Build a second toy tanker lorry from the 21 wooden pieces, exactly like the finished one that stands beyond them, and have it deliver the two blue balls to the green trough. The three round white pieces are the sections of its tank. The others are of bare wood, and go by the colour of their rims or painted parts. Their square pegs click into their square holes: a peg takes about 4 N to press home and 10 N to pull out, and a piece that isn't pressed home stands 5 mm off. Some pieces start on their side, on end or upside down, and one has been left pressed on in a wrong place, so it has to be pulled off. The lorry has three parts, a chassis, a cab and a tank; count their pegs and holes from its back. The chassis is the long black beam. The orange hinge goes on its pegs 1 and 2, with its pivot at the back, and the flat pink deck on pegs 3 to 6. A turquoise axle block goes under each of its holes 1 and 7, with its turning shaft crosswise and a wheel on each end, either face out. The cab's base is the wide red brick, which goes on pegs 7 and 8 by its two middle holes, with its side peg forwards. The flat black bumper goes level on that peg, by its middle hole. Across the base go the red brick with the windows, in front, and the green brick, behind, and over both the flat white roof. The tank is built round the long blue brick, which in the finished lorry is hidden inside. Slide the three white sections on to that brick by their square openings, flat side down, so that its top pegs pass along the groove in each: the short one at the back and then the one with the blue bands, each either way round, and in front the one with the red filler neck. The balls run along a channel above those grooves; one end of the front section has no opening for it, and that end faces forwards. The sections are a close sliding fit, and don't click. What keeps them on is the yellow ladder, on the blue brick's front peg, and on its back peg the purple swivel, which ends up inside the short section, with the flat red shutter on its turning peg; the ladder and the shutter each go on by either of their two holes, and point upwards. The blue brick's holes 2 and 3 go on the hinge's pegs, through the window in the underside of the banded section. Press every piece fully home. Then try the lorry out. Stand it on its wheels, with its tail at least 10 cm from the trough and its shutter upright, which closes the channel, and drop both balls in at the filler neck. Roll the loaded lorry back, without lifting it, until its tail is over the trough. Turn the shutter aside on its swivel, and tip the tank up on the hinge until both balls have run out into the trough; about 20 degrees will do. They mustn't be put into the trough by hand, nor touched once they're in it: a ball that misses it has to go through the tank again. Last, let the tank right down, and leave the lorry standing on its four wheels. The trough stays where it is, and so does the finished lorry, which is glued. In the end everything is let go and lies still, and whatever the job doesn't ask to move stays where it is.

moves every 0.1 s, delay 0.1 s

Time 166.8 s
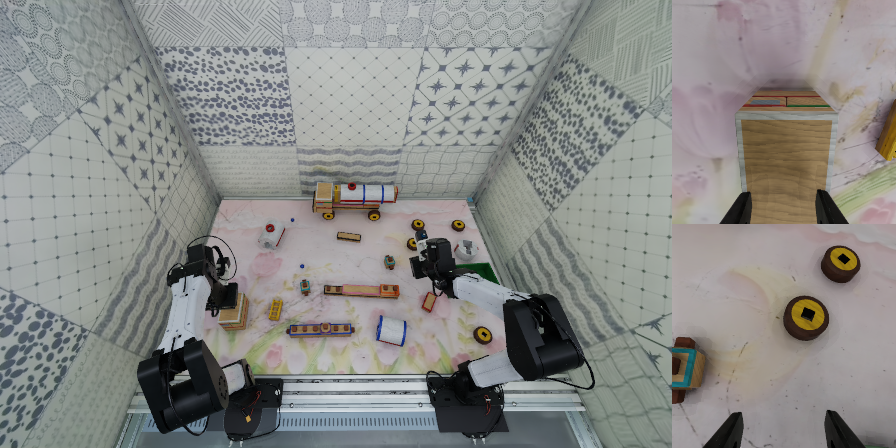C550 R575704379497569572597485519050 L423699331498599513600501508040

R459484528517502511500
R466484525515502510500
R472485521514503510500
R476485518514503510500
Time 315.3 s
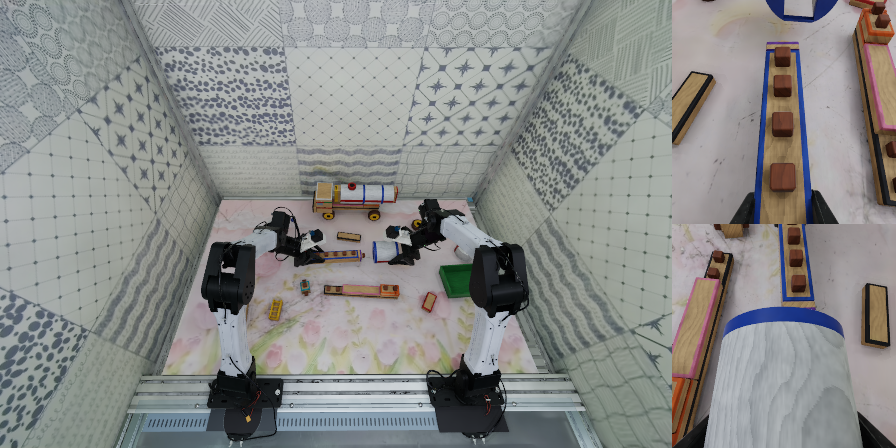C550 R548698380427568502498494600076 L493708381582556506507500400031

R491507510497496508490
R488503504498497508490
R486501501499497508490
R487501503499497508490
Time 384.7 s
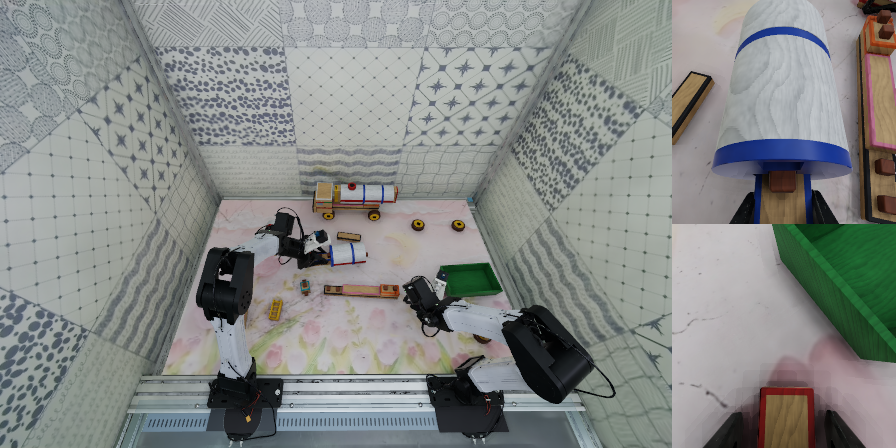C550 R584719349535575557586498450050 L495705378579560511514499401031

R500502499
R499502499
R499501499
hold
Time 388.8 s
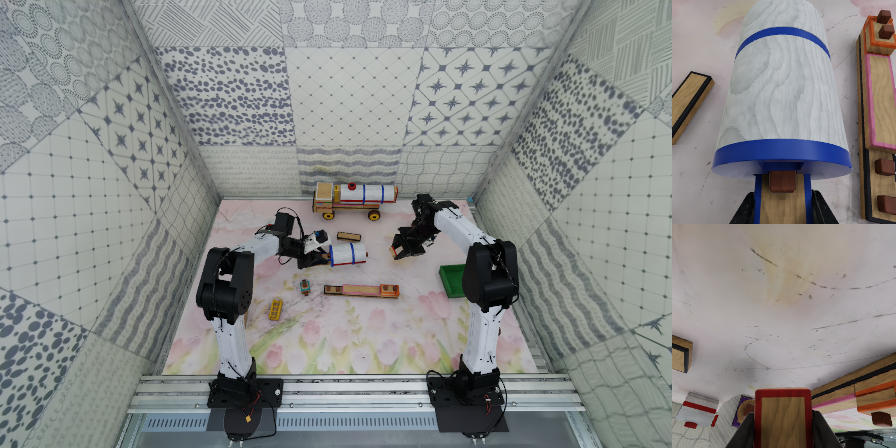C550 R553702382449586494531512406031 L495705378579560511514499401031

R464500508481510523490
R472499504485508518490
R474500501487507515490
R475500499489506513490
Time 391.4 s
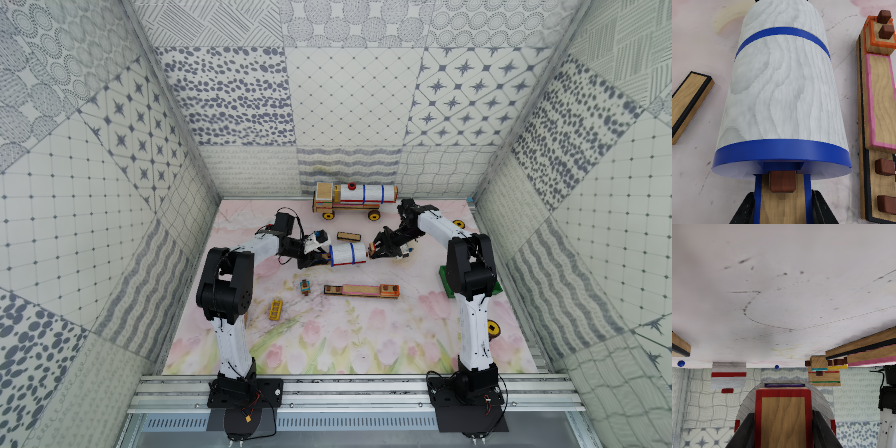C550 R536705384426565486515496401031 L495705378579560511514499401031

R497502499
R497501499
R497501498
R497501498500499499490
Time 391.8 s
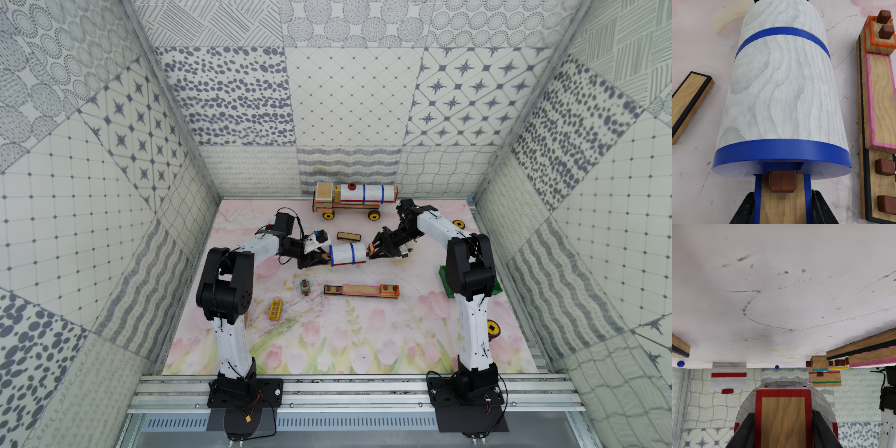C550 R535706384426565486515496401031 L495705378579560511514499401031

R497501498
R497500498
R497500498
R497500498
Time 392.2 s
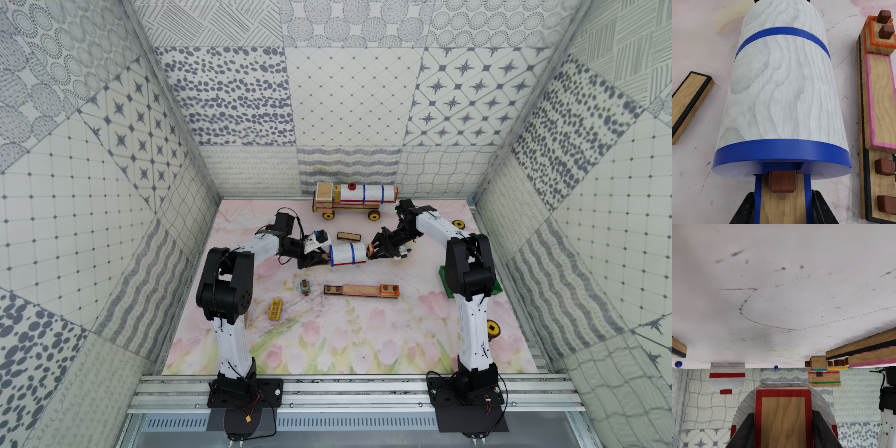C550 R534706384426565486516496401031 L495705378579560511514499401031

R497500498
R497500498
R497500498
R497499498
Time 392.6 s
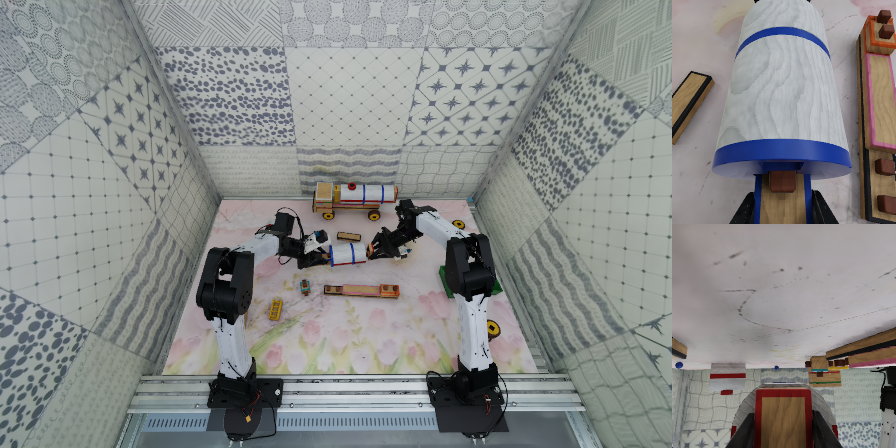C550 R534706384426565486515496401031 L495705378579560511514499401031

R497499498
R497499498
R498498498
R498498498
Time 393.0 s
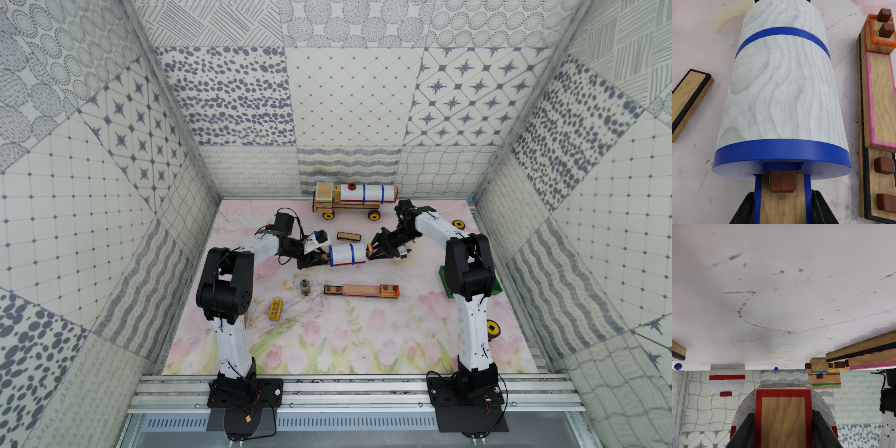C550 R534707384426566486516496401031 L495705378579561511515498401031

R499497499
R499497499
R499496499 L501499500
R499496499 L501499500
R501497501500500502490
R504496503500501503490 L501498500
R506496505499501504490 L501499500
R507497506499502505490
R505497505499501505490
R503497504500501504490
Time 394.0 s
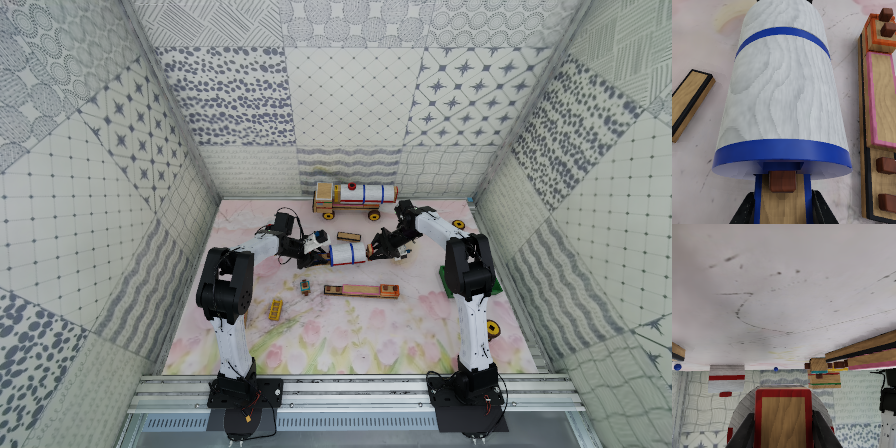C550 R534706384426565485515495401031 L495705378579560511515500401031

R503498503500500503490 L501500498
R503498503500500503490 L501500498
R503498503500500503490 L501500498
R503498503500500503490 L501500498
R503499503500500503490 L501500498
R503499503500501503490 L501500498
R503500504 L501500498
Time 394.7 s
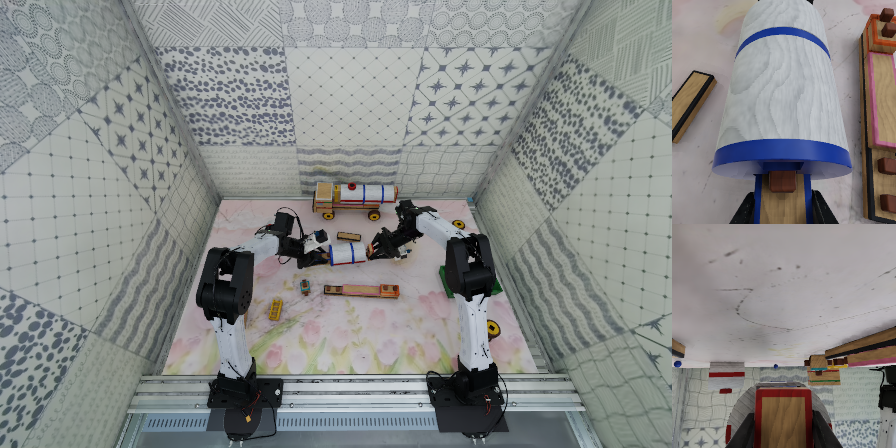C550 R534706384425564485516496401031 L495705378579560511515500401031

R502501503 L500500498
R501501503 L500501498
R501502502 L500501498
R501502502 L500501498
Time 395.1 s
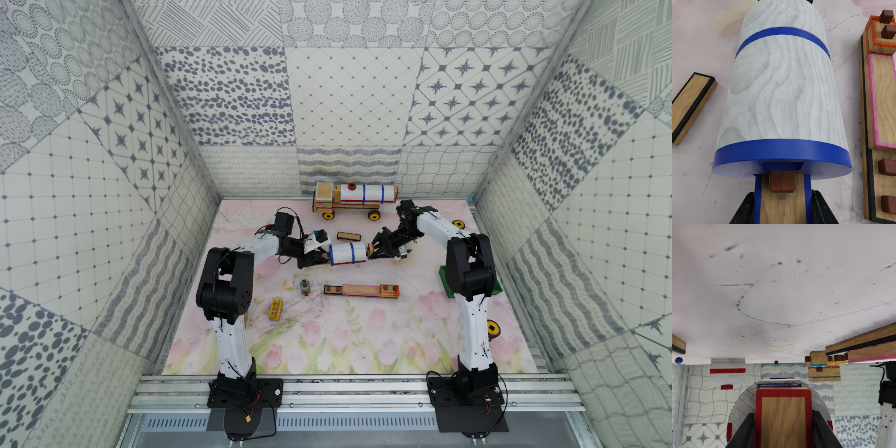C550 R534705384424563485515495401031 L495705378579560512514500401031

R501502502 L500501498
R500502502 L500501498
R500502501 L500501498
R500502502
R501501502
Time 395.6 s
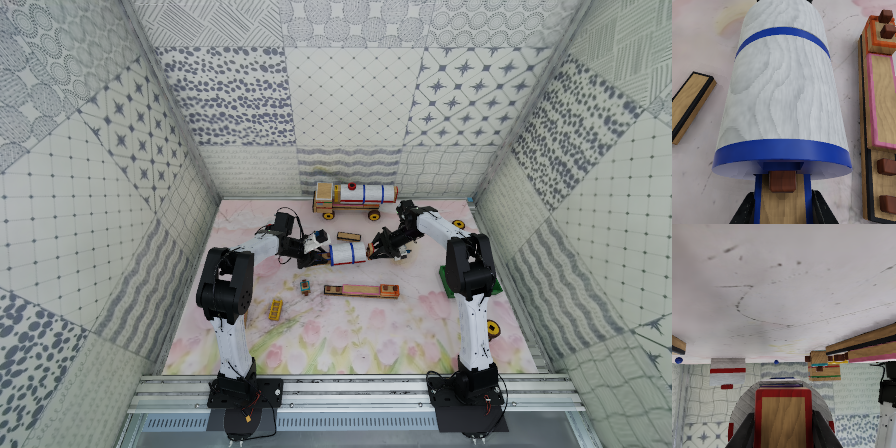C550 R534706384423563485515495401031 L495705378579560511514500401031

hold
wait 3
R500501499500499500490
R499501498
R498501497
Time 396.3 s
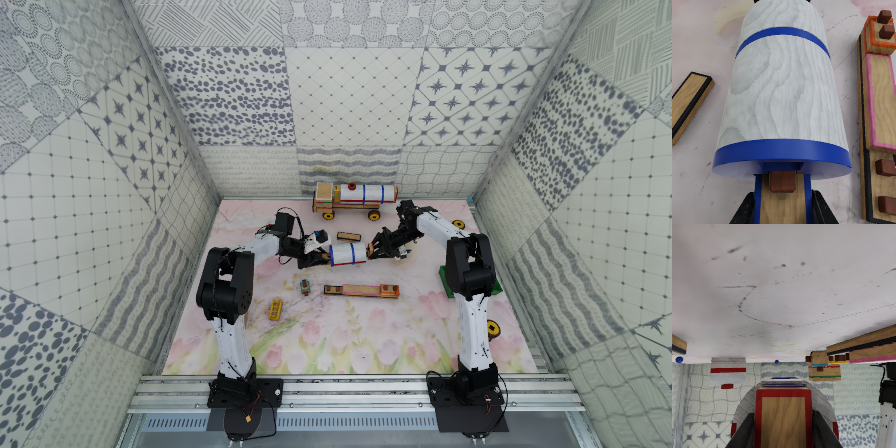C550 R534706384423562485516496401031 L495705378579560511514499401031

R498501497
R499501498
R499501498
R499501498
R499501498
R499501498
R500501498
R500501498
R500501498
R500501498
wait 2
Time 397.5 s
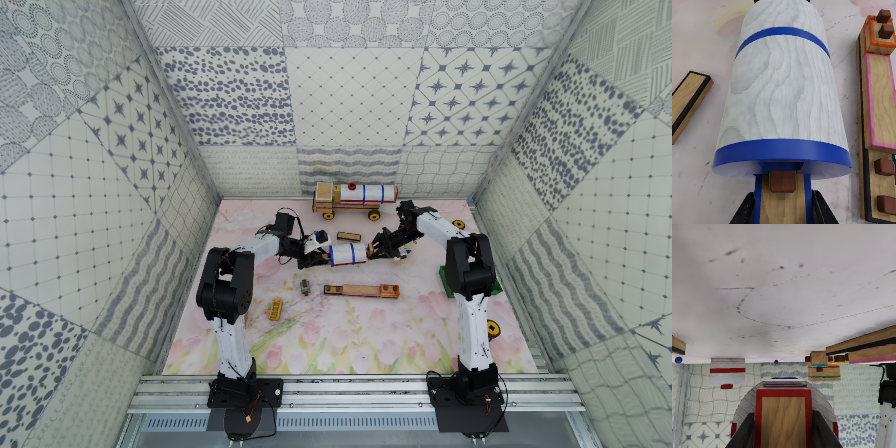C550 R534706384423562485516496401031 L495705378579560511514499401031

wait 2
R497498499500499501490 L501498501501501499490
R495497498 L502497501
R495498498 L502497501
R496498498 L502497501
R497498499 L502497501
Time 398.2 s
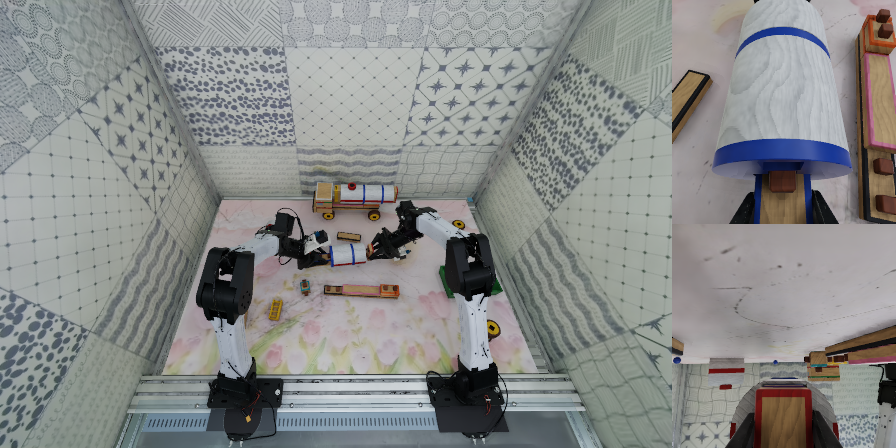C550 R533706383423562485517496401031 L495705377579560510514498401031

R500498500 L502497501
R500498500 L502497501
R500498500 L502497501
R500498500 L502497501
R500498500 L502497501
R500498500 L502497501
R500498500 L502497501
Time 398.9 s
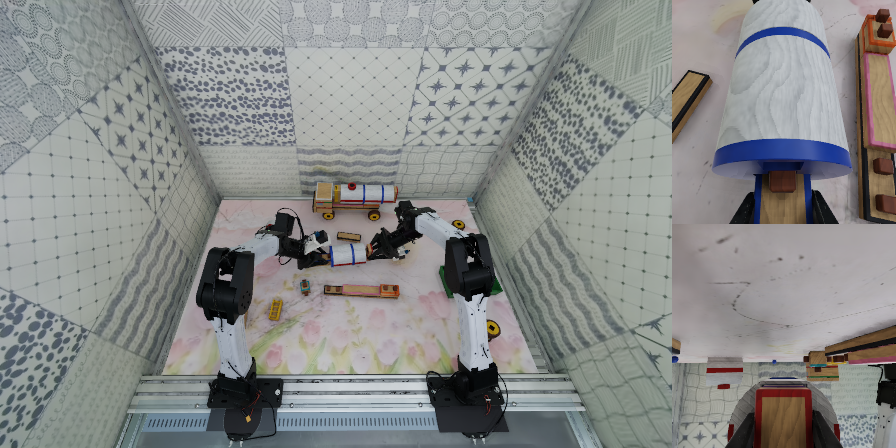C550 R533706383423562484517496401031 L495705377579560510514499401031

L502497501
L502497501
L502497501
R495497499500500501490 L504496501501501498490
R489496498501500501490 L506495501501502497490
R486494496501499503490 L509493500502503496490
R483492495501498504490 L512491499502504495490
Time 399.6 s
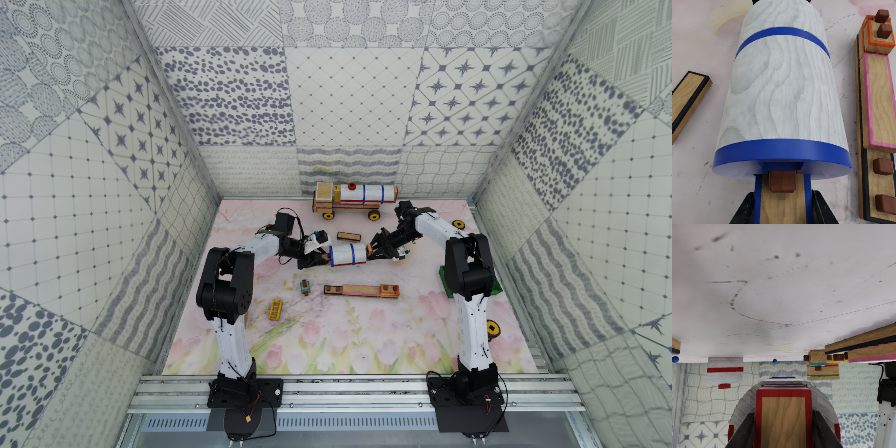C550 R533706383423562484516495401031 L495705377579560510514499401031

R483492494502499504490 L512491499502503495490
R484493493502500503490 L511492499502503495490
R486493493502497503490 L511492499502503495490
R487493495503494502490 L511492499502503495490
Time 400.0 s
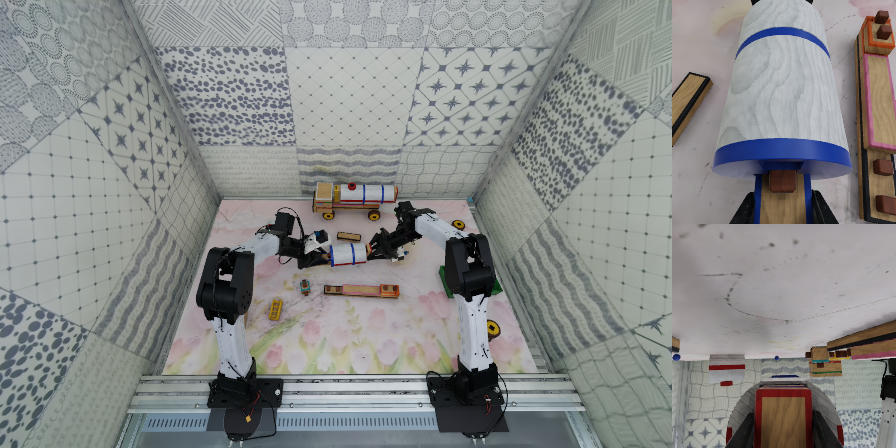C550 R532706383422560485515495401031 L495705377579560510514499401031

R490494497503495501490 L508494500502502496490
R492497498503496500490 L506496500501502497490
R494500498502498500490 L503499500500501499490
R496502499502499499490 L501500500500500500490
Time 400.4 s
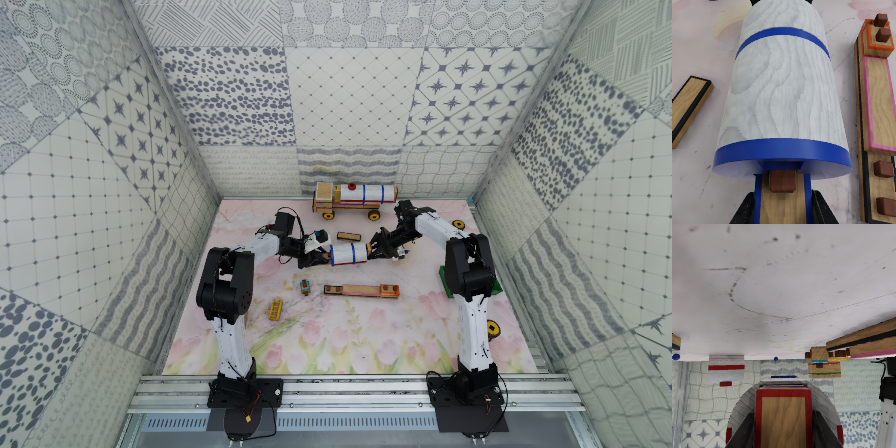C550 R532705383422561485515495401031 L496705378580559510513499401031

R499503500502500498490 L499502500499499500490
R501505501502501497490 L497503500499499501490
R501505501502501497490 L497503500
R501505500502500497490 L497503500
R501504500502500497490 L497503500
R501504500502500497490 L497503500
R501504500502500497490 L497503500
R501504500502500498490 L497503500
R501504500502500497490 L497503500
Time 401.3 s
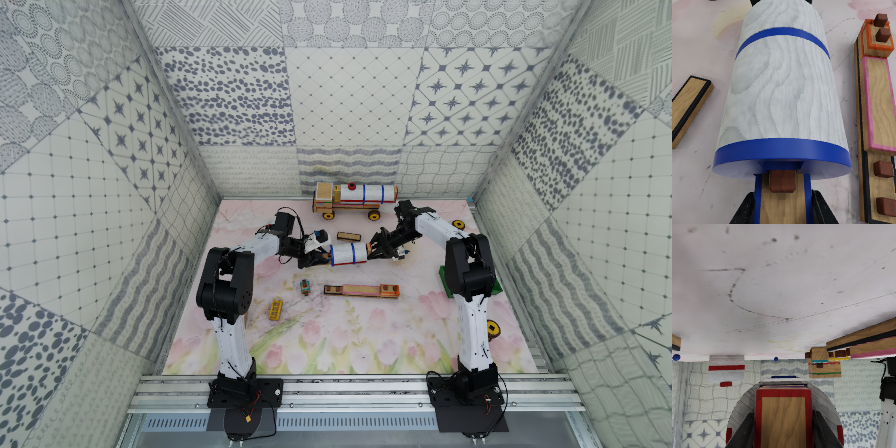C550 R532705383422561485515495401031 L496705378580559510513499401031

R501503500502500497490 L498502501
R501501501502500498490 L498501501
L498500501
L498500501
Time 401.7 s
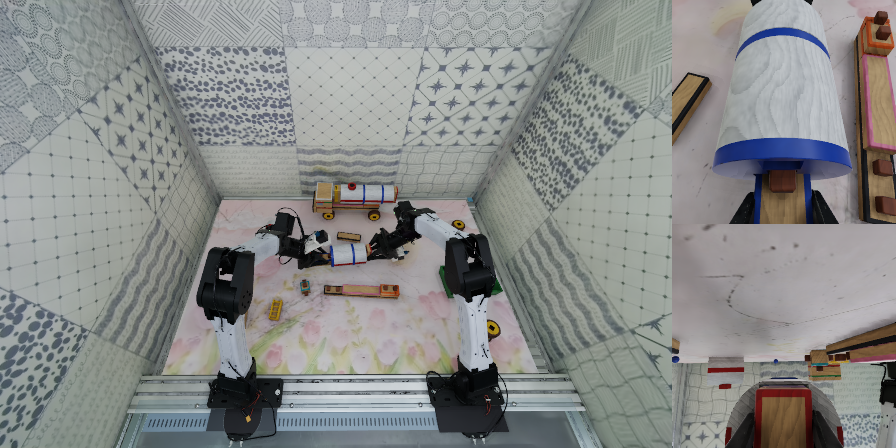C550 R532706383423562485515496401031 L496705377580560510513499401031

hold
R501501500 L499500501
R500501500500500500490 L501500500
R499500500499500501514
R499500500499500501512
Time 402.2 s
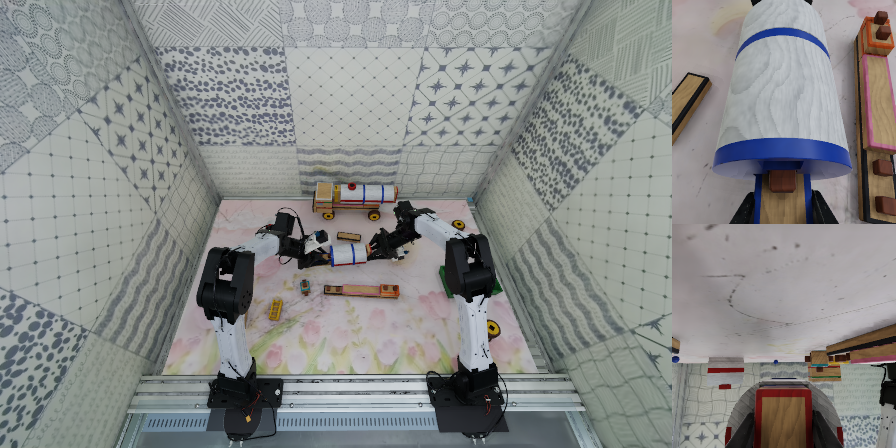C550 R532706383423562486515496401031 L496705377580560510513499401031

R499500500499500501511
hold
R498499499
R499499499 L499502500
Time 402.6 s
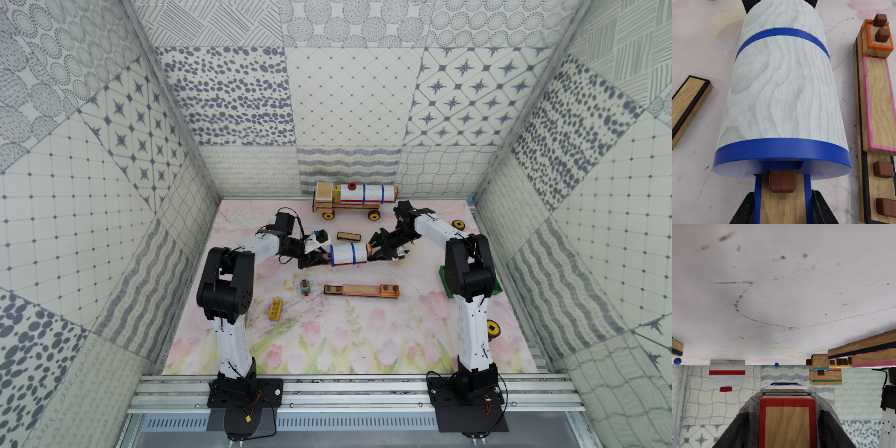C550 R532706384424564486515497401042 L496705378580559510513499401031

R498499499 L499502499
R499499499 L499502499
R499499499 L499502499
L499502499
L499502499
L499502499
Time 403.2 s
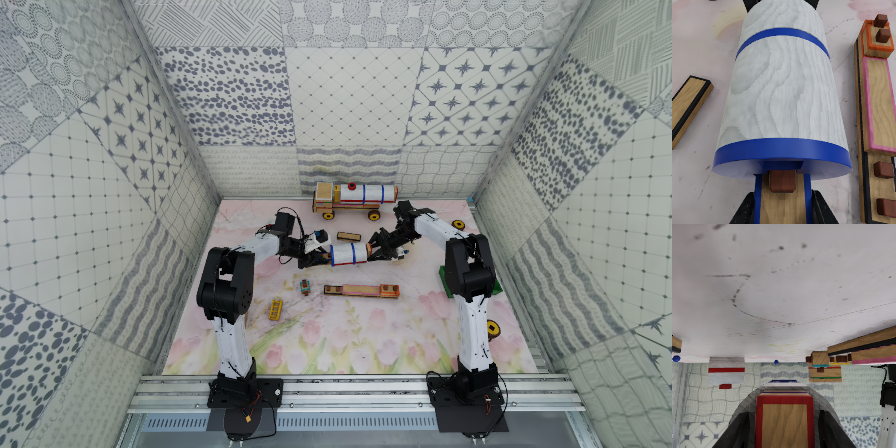C550 R532706383423562486515497401042 L496705378580559510513499401031

L499502499
L499502499
hold
hold
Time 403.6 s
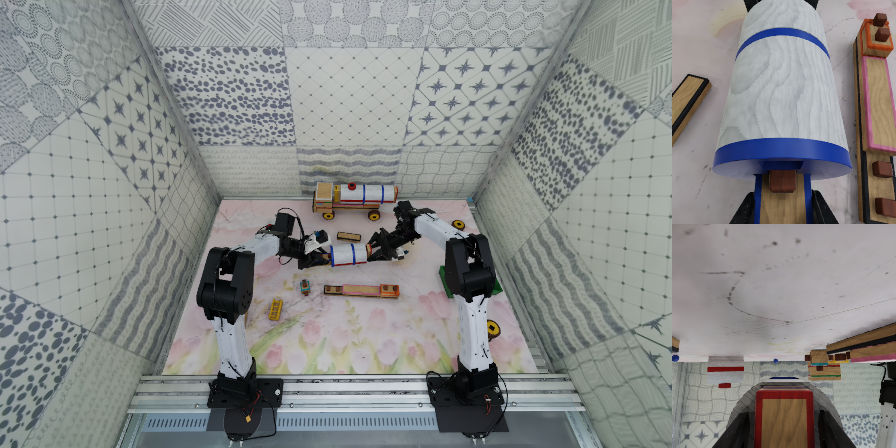C550 R532706383423562485515496401042 L496705377580559510513498401031

hold
hold
hold
hold
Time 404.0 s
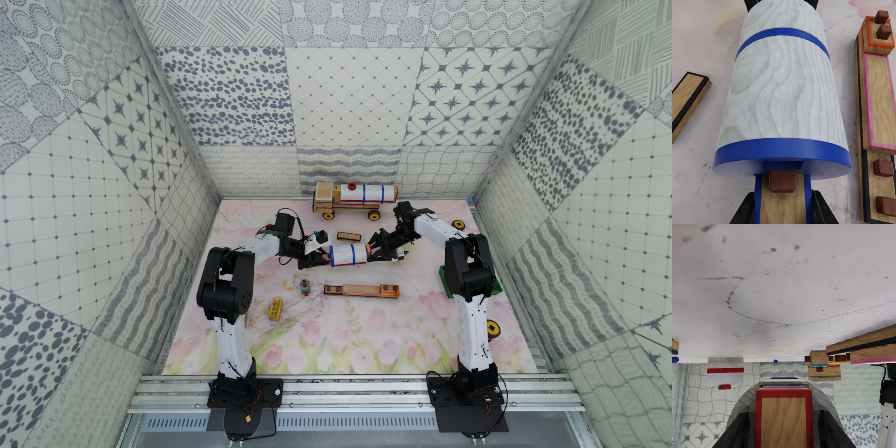C550 R532706383423562485515496401042 L496706377580560510514498401031

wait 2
R503493501502501500500 L496504504500501499490
R507486501503502500500 L493509506501502499490
R512475502505503501500 L491518509501504498490
R516463503507503501500 L490527510501506497490
R522454502510504499500 L491531509500505497490
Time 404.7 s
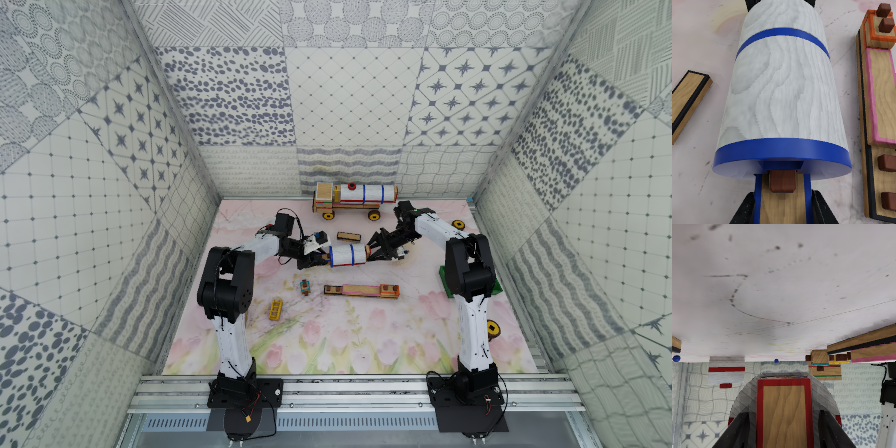C550 R533704384423562487514497401042 L494709379579560510512501401031

R525451499512503497500 L494527505499503497490
R528458493515501491500 L499514502500503496490
R530470487516500486500 L501506502501503496490
R525485487512500487500 L501505501500502496490
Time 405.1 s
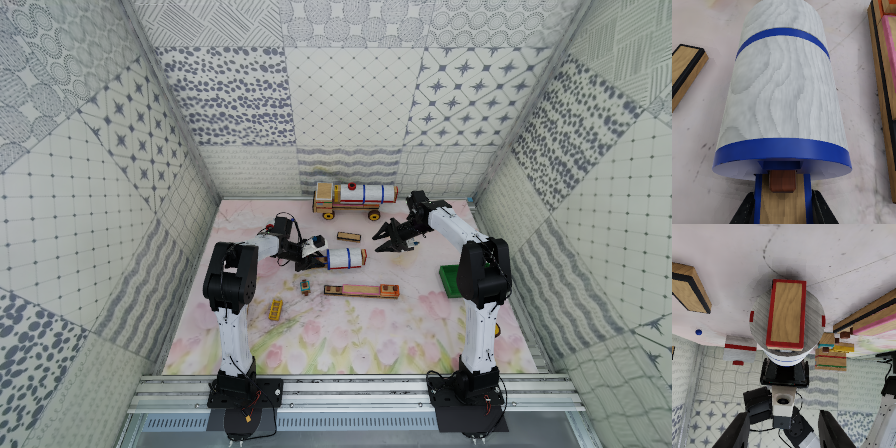C550 R540690384424565497511509401042 L492715380579561509511502401031

R525491487511500487500 L501505499498502496490
R524495489510500488500 L501505499498502496490
R525495489511501488500 L501505498497502496490
R523492491511501490500 L500505499497501496490
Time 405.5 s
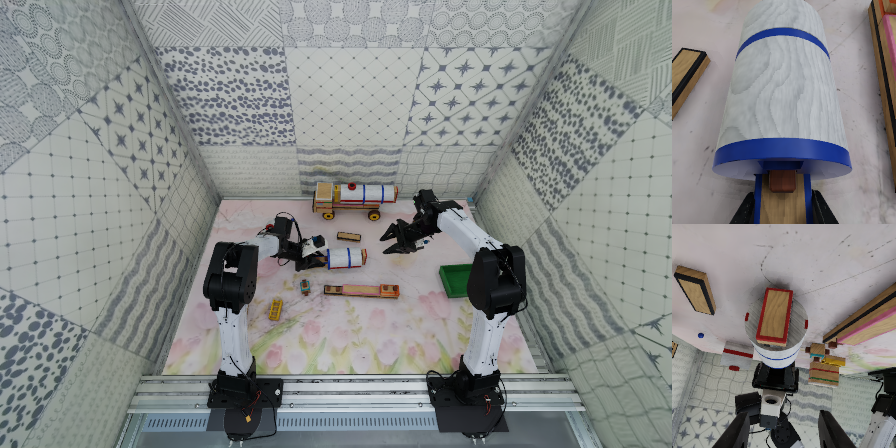C550 R545689380431572501513514402042 L493715380580560508510501400031

R518491495510500492500 L500502500498501497490
R515492498509500493500 L500498501
R514494497508500494500 L501496501
R515494496507500494500 L501497500
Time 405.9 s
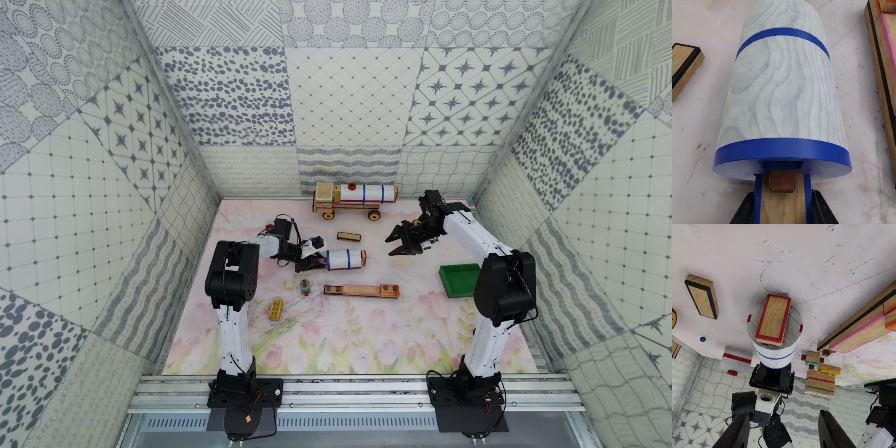C550 R548687378434575504514517402042 L492716380581558507509500400031

R515492495508500494500
R515491496508500494500
R513492496507500495500
R511494498506501496500
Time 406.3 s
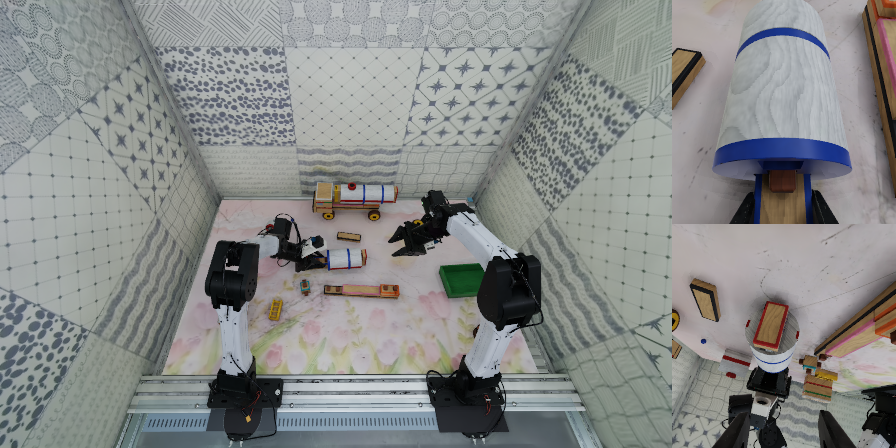C550 R551686377436577507515521403042 L493716380581558507509500400031

R509495498505501496500
R508496498504501497500
R507495499504500497500
R507495499505500497500
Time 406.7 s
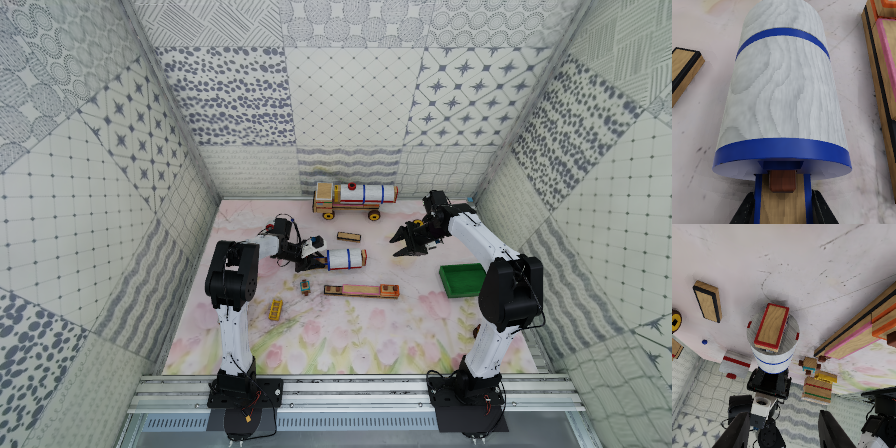C550 R552686377437577508514521403042 L493716380581558507509499400031

R506495500504500498500
R504497500503500498500
hold
hold
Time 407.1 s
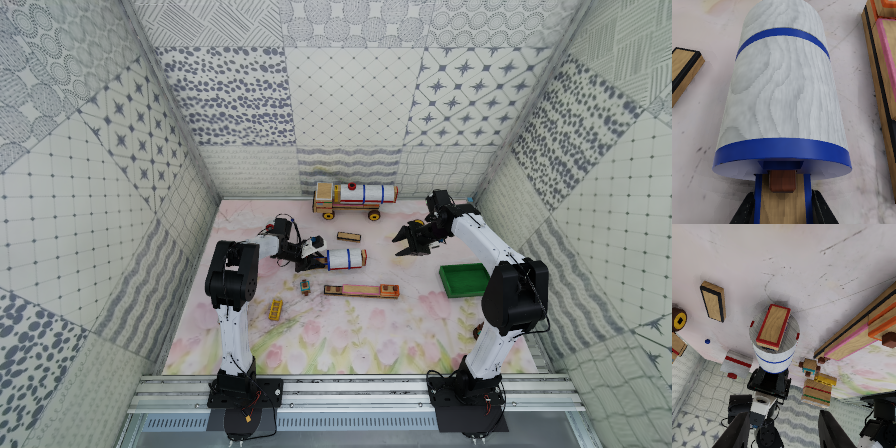C550 R553684376439578510515524404042 L493716380581558507509499400031

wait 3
L500503501
L499506501
L499506501
L499506501
L499505501
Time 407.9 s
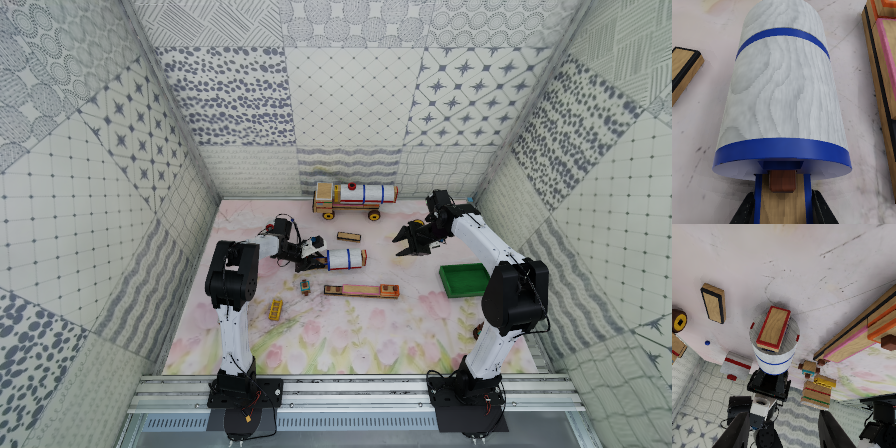C550 R553685377439579510515524404042 L493716380581558507509499400031

L499505501
L500504501
L499503501
hold
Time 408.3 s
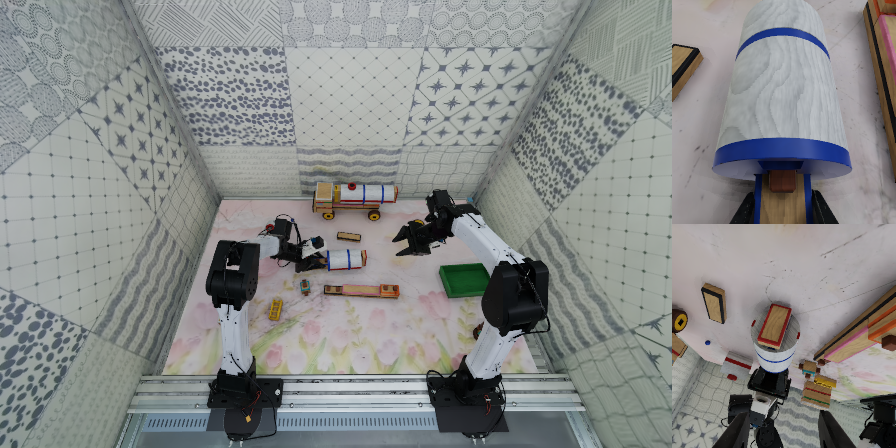C550 R553685377439579510515524404042 L493717380581558507509499400031

hold
L500501499501500501525
L500501499500500501525
L500501498500500501522
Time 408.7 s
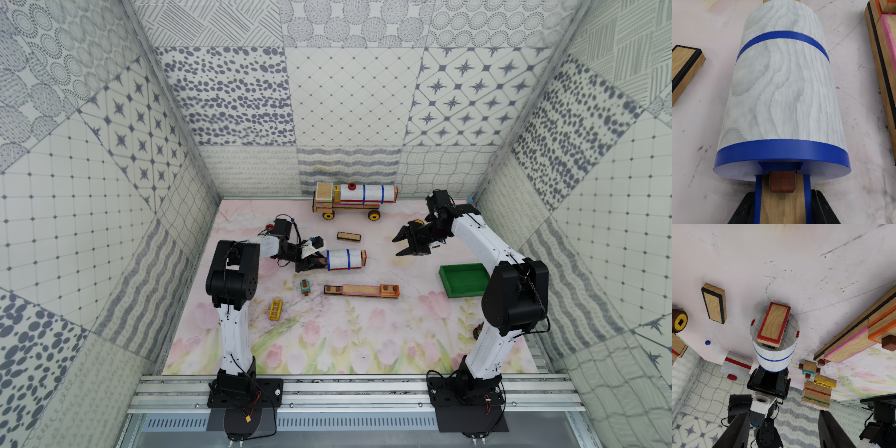C550 R553685377439579510515524404042 L493716381583556507508501400054

L498505497499499503500
L497506497499499504500
L497506497498499504500
L497506497498499504500
L497506497498499504500
